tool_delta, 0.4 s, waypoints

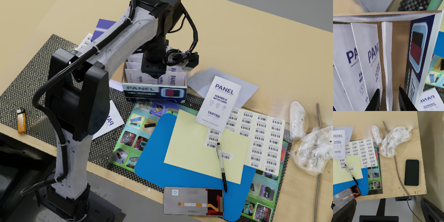R 332 473 45, 23 88 42, 87 0 -48, 92. L -30 690 425, 0 100 2, -8 2 -100, 24. Camera 780, 0 92 40, 100 0 0

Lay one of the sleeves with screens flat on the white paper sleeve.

R500500500 L500501505499499500499
